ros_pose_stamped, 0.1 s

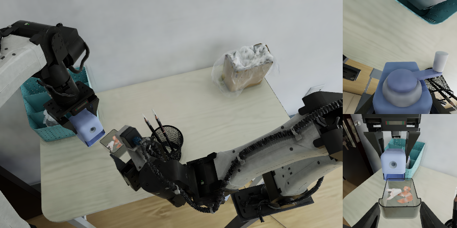R 158 50 173, 78 56 -28, 58 -82 -2, 55. L 257 139 170, -19 -11 -98, 57 -82 -2, 57. Camera -122 2 740, 52 -13 -84, -23 -97 0
right_pose: {position: {x: 0.1584, y: 0.0504, z: 0.1730}, orientation: {x: -0.763, y: -0.237, z: -0.571, w: 0.188}}
right_gripper: {position: 0.0551}
left_pose: {position: {x: 0.2572, y: 0.1385, z: 0.1701}, orientation: {x: 0.948, y: 0.298, z: -0.109, w: 0.022}}
left_gripper: {position: 0.0566}

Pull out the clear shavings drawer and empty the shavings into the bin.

right_pose: {position: {x: 0.1704, y: -0.0377, z: 0.1857}, orientation: {x: -0.771, y: -0.214, z: -0.581, w: 0.152}}
right_gripper: {position: 0.0439}
left_pose: {position: {x: 0.2597, y: 0.1379, z: 0.1694}, orientation: {x: 0.949, y: 0.296, z: -0.105, w: 0.024}}
left_gripper: {position: 0.0454}
